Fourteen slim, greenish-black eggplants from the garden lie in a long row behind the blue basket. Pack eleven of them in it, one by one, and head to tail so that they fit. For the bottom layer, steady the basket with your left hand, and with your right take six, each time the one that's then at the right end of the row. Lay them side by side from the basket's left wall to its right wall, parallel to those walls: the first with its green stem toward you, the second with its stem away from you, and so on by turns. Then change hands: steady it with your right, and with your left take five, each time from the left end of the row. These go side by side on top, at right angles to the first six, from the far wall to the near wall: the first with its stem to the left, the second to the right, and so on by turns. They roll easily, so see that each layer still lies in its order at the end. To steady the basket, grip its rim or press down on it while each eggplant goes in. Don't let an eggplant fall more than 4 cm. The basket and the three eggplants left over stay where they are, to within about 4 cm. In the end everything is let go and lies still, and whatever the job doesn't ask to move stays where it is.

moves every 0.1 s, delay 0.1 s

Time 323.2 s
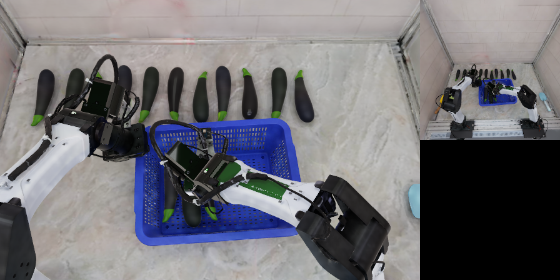C564 R497713329496591542400499493039 L462698339534591524407537494013

R504507496
R504507495
R505507495
R505506496499500498514
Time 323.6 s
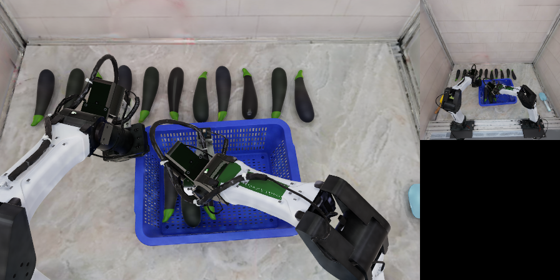C564 R497713329496591542400498493039 L462698339534591524407537494013

R504504497499500499507
R502495498
R501487499
R501479499
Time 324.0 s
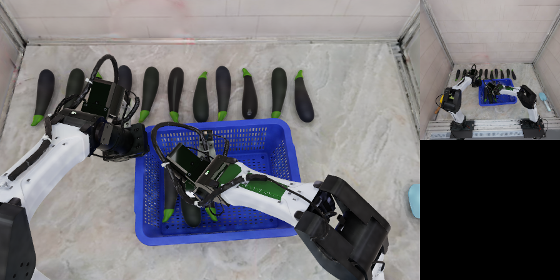C564 R499715328497591541400500493046 L462698339534591524407537494013

R500471500
R499452502
R499435503
R512420513502500502500
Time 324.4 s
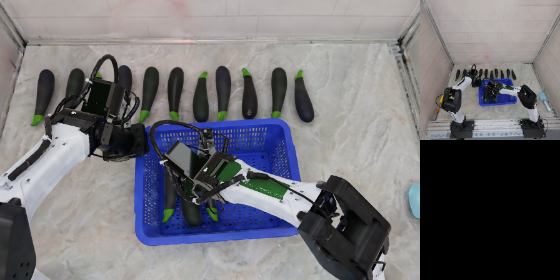C564 R499708328498592540400501493046 L462698339534591524407537494013

R527415521
R548429533500499500504
R561445539499497498500
R565464541497495498506
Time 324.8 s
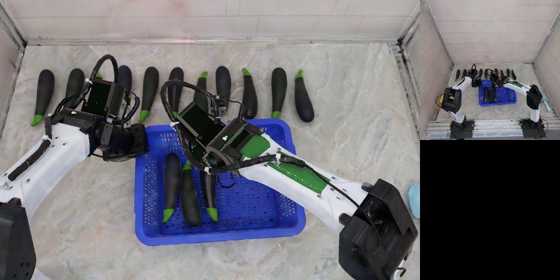C564 R510687340498590544400499499049 L462698339534591524407537494013

R561474542497492498500
R557479544498491500505
R554482546500490501500
R552489548500489501505
